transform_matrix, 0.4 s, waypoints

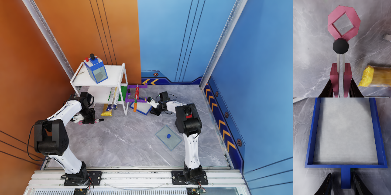R 466 -106 16, 31 56 -77, 87 -50 -1, 35. L 333 313 87, 9 2 -100, 98 18 9, 24. Camera -125 -63 879, 64 0 -76, -1 -100 -1
right matrix: 0.392 0.865 0.314 0.466 0.657 -0.501 0.562 -0.106 0.644 -0.014 -0.765 0.016; gripper: 0.035
left matrix: -0.179 0.980 0.090 0.333 0.984 0.179 0.016 0.313 0.000 0.091 -0.996 0.087; gripper: 0.024

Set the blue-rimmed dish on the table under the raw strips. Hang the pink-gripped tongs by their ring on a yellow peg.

right matrix: 0.404 0.854 0.328 0.458 0.662 -0.520 0.540 -0.174 0.631 -0.001 -0.776 0.062; gripper: 0.036
left matrix: 0.068 0.969 0.236 0.313 0.988 -0.098 0.118 0.294 0.138 0.226 -0.964 0.137; gripper: 0.000
